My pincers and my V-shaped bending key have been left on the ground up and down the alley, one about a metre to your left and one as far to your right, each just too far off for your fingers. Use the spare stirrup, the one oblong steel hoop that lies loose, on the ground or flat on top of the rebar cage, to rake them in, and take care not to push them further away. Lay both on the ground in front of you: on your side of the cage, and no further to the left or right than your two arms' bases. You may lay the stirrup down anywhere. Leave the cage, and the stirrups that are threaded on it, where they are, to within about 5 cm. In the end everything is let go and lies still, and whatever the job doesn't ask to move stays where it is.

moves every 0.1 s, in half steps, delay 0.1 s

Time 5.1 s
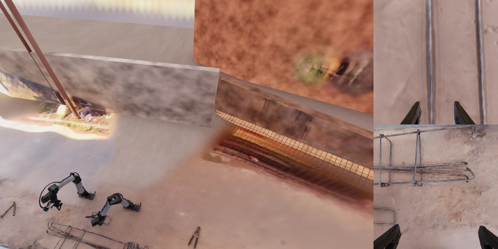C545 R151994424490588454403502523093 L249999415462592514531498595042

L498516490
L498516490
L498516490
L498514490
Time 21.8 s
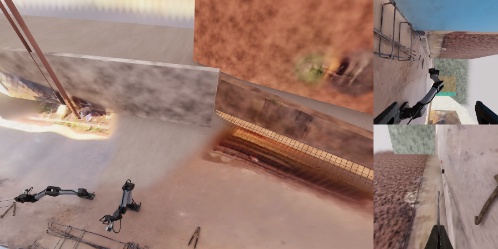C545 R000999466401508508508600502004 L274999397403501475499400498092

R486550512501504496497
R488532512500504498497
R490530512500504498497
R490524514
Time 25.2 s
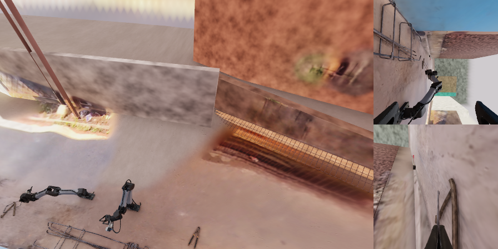C545 R000999471407535503536592514004 L274999396403501474499400499092

R553426502509472468497
R553450502509476470497
R549474500508478472497
R536492496507484479497
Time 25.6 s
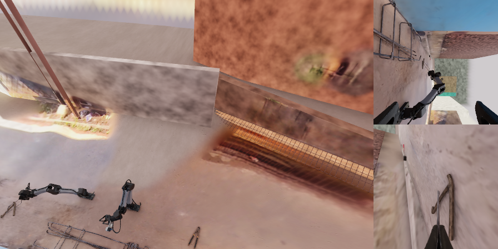C545 R000999472412547496545587522004 L274999396403501474499400499092

R529510493505488483497
R525522494503492483497
R523532494503494483497
R523540494503494481497
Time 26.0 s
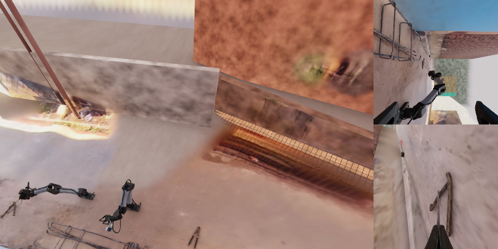C545 R000999472413548494546586525004 L274999396403501474499400499092

R523540494503494481497
R521544495503496481497
R521550495503496481497
R521556495503496481497
R520560497503496481497
R520562497503496481497
R520566497503496481497
R520564497503496479497
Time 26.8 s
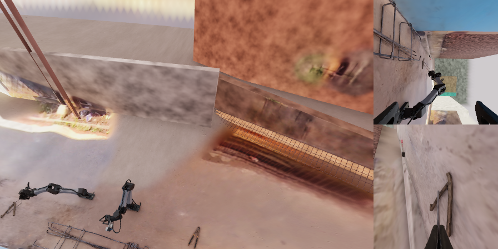C545 R000999472412548494545586525004 L274999396403501474499400499092

R522564497503496479497
R522564497503496479497
R522564497503496479497
R522564499503496479497
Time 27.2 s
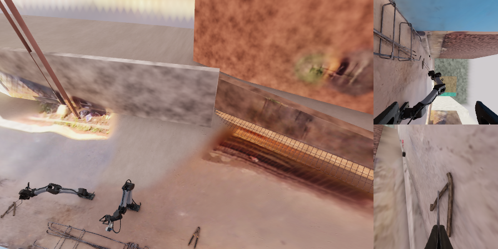C545 R000999472412547494544586525004 L274999396403501474499400499092

R522562499502496477497
R522560499502496477497
R524560498502496477497
R522558499504498477497
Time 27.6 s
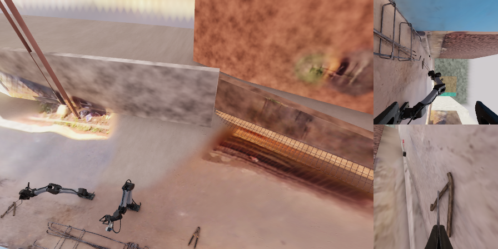C545 R000999472412546494544586525004 L274999396403501474499400499092

R522558499503498479497
R520554501505498479497
R520554501505498479497
R520550501505500479497
R520550501503500481497
R527548502503500481497
R531548503503500481497
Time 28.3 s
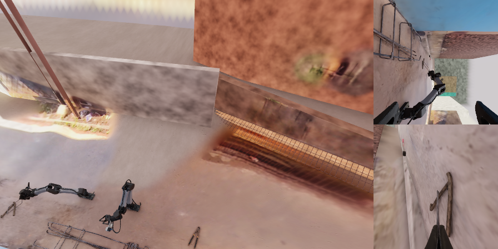C545 R000999472412546493544586525004 L274999396403501474499400499092

R535546505505500479497
R537544506505500479497
R539542506505500479497
R539540506505500479497
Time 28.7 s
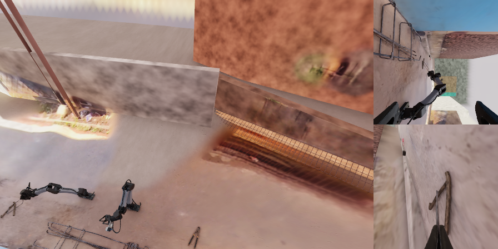C545 R000999472412546493543586525004 L274999396403501474499400499092

R533538505503500479497
R527536506503500481497
R517520505504502487497
R517520505504502487497
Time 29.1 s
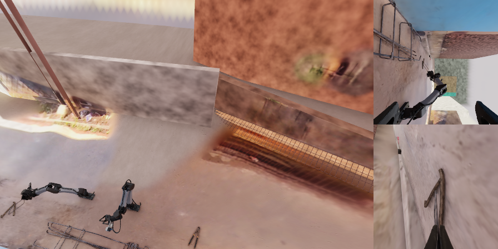C545 R002999472414550492546585525005 L274999396403501474499400499092

R517520505506502487497
R517518505506502487497
R517518505506502487497
R517518505504502487497
R521516507506502487497
R525514506506502487497
R542512511506502487497
R557510513506502485497
R570512517506504485497
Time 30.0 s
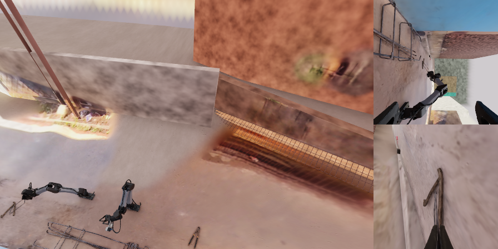C545 R004999472414551492548584526005 L274999396403501474499400499092

R572514521506504487497
R575514525506506487497
R577514526506506487497
R577514526506506487497
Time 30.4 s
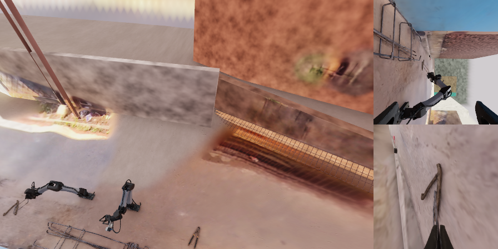C545 R015999474416553493550582526005 L274999396403501474499400499092

R577514526506506487497
R577514526504506487497
R579512526504504487497
R581512526504504487496
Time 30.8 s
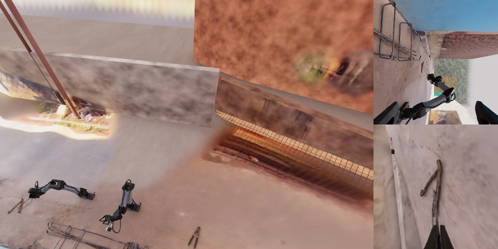C545 R026999476417555495552581527005 L274999396403501474499400499092

R581512524506504487496
R578510522506504487496
R579510524506504489496
R579508526506504487496
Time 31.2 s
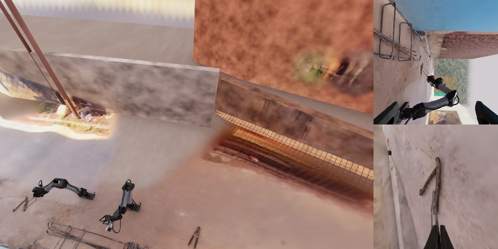C545 R038999479418558496555579527005 L274999396403501474499400499092

R581508526506504487496
R579508524506504487496
R581508524506504487496
R581508526506504487496
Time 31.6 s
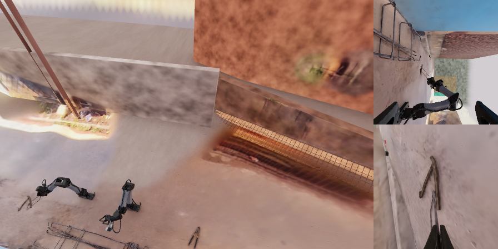C545 R049999482420560497557578527005 L274999396403501474499400499092

R583508525506504489496
R583508527506504489496
R581508528504506489496
R579508528505506491496
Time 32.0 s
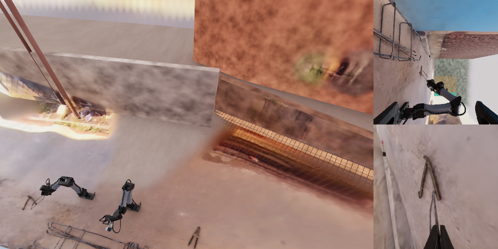C545 R061999484421561498559576527005 L274999396403501474499400499092

R579508528505504491496
R579508528505504493496
R575508525505504493496
R555508518505502493496
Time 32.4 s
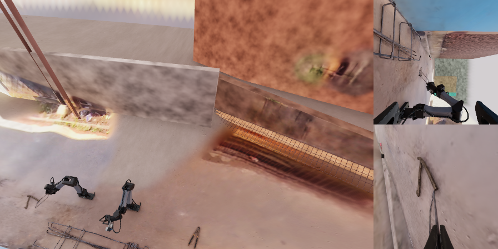C545 R072999487422562500560576526005 L274999396403501474499400499092

R547508515503502493496
R541506514503502495496
R543508513
R538506510
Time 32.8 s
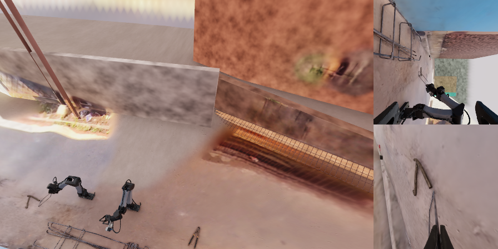C545 R079999490422563501561575526005 L274999396403501474499400499092

R530506509
R528506508
R526506508
R528506508
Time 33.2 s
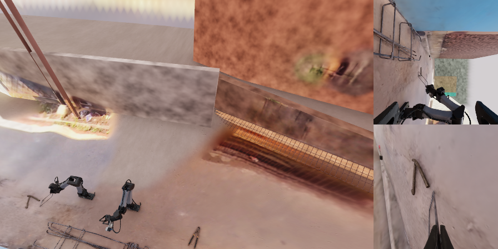C545 R082999490422563502561575526005 L274999396403501474499400499092

R527506506
R521504505
R517504503
R512504502
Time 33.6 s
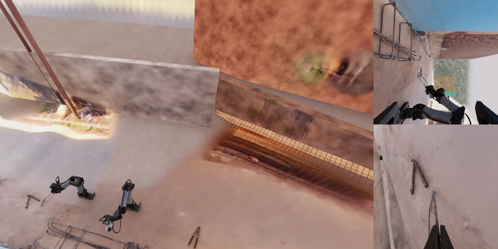C545 R085999491422563502561575526005 L274999396403501474499400499092

R511504502
R511504502
R511504502
R511504502
R508506501
R506506501
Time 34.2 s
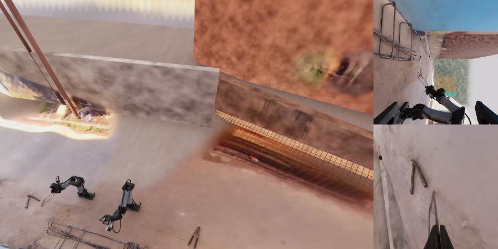C545 R085999491422563502561575526005 L274999396403501474499400499092

R504506499
R504506499
R500488500499502504496
R496470501500502510496
R480420501500502524496
R460372502498502539496
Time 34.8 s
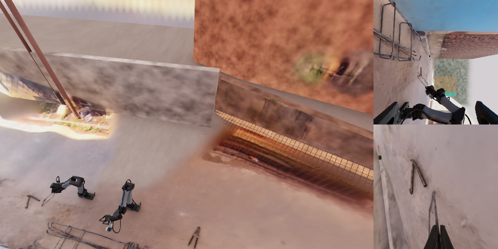C545 R087999491423563502562574527005 L274999396403501474499400499092

R428332505497502545496
R394296507496502553496
R358290512494502554496
R337294518492502554497
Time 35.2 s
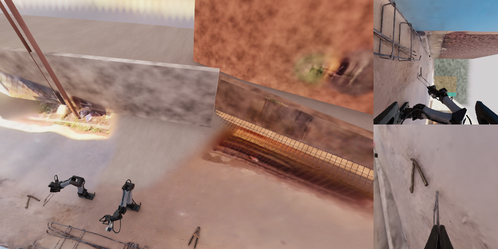C545 R084999492426567502564571529004 L274999396403501474499400499092

R324310524490502554497
R320322525488500553497
R316346529490500550497
R310364530489500548497
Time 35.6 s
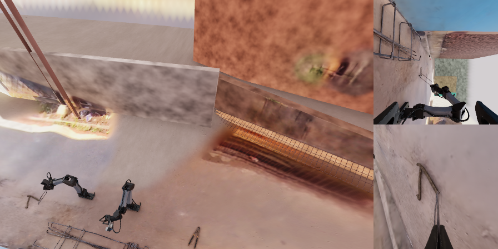C545 R067999495429571500568568528004 L274999396403501474499400499092

R314386528492500550497
R318400525494500550497
R339416518496502549497
R355424517498504549497
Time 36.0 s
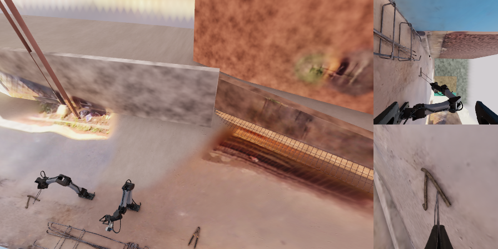C545 R047999498432573496570566527004 L274999396403501474499400499092

R371426518500506549497
R381434517501508546497
R390442511501506542497
R403450511502508540497
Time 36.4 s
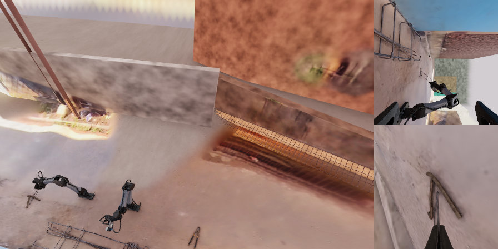C545 R036999500430571495568569527004 L274999396403501474499400499092

R419450511502508536497
R429452509501508534497
R436448508501508534497
R441448509501508532497
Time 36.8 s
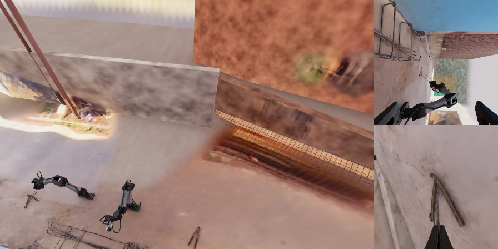C545 R032999500428569496566570526004 L274999396403501474499400499092

R443446509501508532497
R443446509501508532497
R442446507501508532497
R442446507501508532497
R447446508501506530497
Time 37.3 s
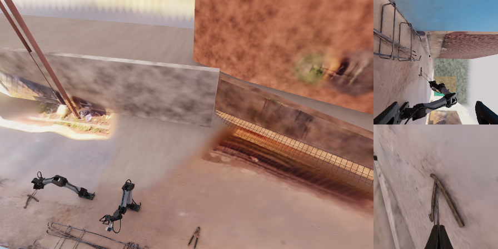C545 R031999500427569496565571526004 L274999396403501474499400499092

R451444508503506530497
R453444508503506530497
R455444507502506528497
R459444507502504528497
